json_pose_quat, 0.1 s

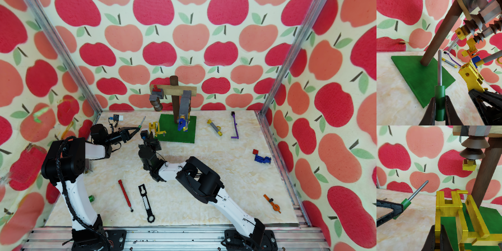R 441 143 136, 99 12 0, 12 -99 8, 6. L 481 228 128, 53 -85 -6, -70 -48 53, 13. Camera -59 -56 798, 65 0 -76, 0 -100 0
{"right": {"position": [0.441, 0.143, 0.136], "rotation": [0.015, -0.704, -0.071, -0.707], "gripper": 0.006}, "left": {"position": [0.481, 0.228, 0.128], "rotation": [0.486, 0.709, -0.162, 0.485], "gripper": 0.013}}

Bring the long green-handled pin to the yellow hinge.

{"right": {"position": [0.438, 0.127, 0.155], "rotation": [-0.036, -0.668, 0.025, -0.743], "gripper": 0.000}, "left": {"position": [0.476, 0.226, 0.131], "rotation": [0.490, 0.703, -0.174, 0.485], "gripper": 0.000}}
